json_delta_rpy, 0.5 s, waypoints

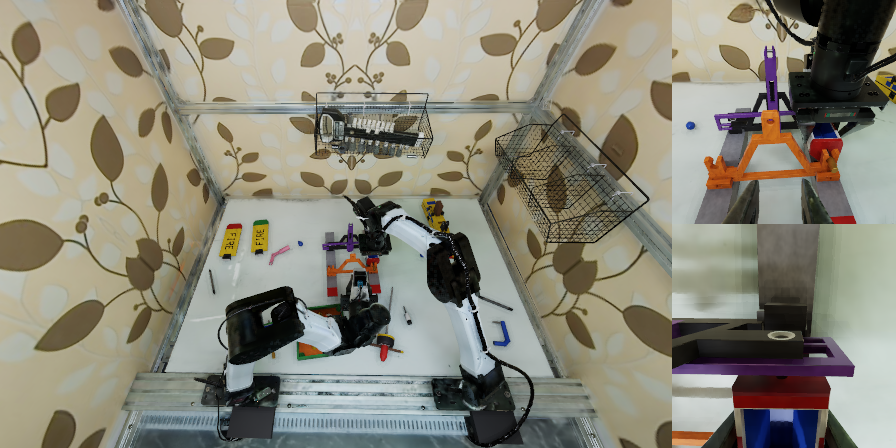R 413 -66 60, 13 3 -99, 7 -100 -2, 44. L 279 -9 129, 99 1 -16, 1 -100 1, 26. Camera -124 31 871, 64 3 -77, 2 -100 -2

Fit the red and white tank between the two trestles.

{"right": {"position": {"x": 7.5, "y": 1.9, "z": 5.0}, "rotation": {"roll": 0.4, "pitch": -1.9, "yaw": -0.1}, "grip": 0.00}, "left": {"position": {"x": 0.0, "y": 0.0, "z": -0.2}, "rotation": {"roll": 0.1, "pitch": -0.1, "yaw": 0.7}}}
